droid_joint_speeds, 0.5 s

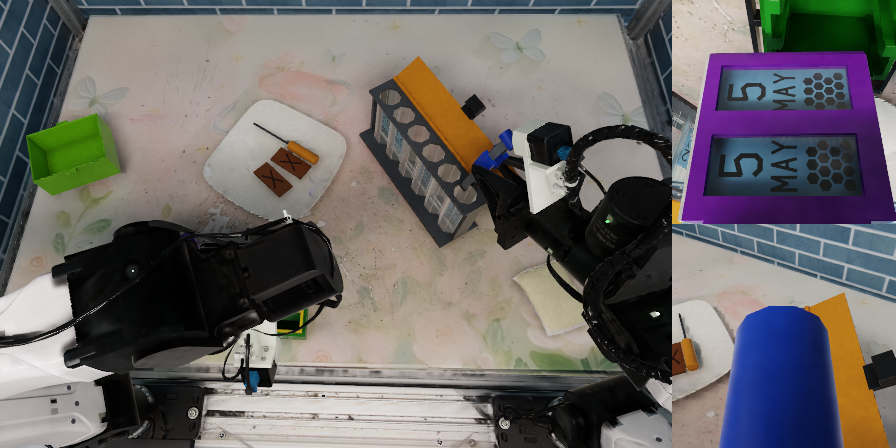R joints 17 47 24 6 -14 -6, 292 -173 217, 81 51 -28, 54 -84 3, 25. L joints -68 73 69 -67 -27 115, 171 90 212, 52 -8 -85, 0 100 -10, 60. Camera 14 -2 709, 38 3 -93, 3 -100 -3

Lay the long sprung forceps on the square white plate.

[0.00, 0.00, 0.00, 0.00, 0.00, 0.00, 0.73, -0.03, -0.03, -0.18, 0.16, -0.02, 0.01, 0.79]
